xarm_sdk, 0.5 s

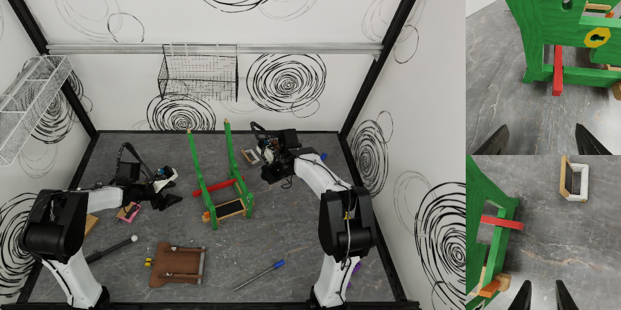R 431 -185 116, 37 33 -87, 53 -84 -9, 24. L 389 143 68, 36 -75 -55, -89 -45 3, 69. Camera -125 -53 897, 64 -1 -77, -1 -100 1
right.set_servo_cartesian([430.9, -185.2, 116.3, -174.2, -29.4, 29.6])
right.set_gripper_position(215)
left.set_servo_cartesian([388.7, 143.4, 68.2, 177.1, -56.3, -61.0])
left.set_gripper_position(622)

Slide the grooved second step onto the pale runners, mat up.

right.set_gripper_position(217)
left.set_servo_cartesian([363.9, 291.4, 69.1, 177.4, -30.6, -38.0])
left.set_gripper_position(633)
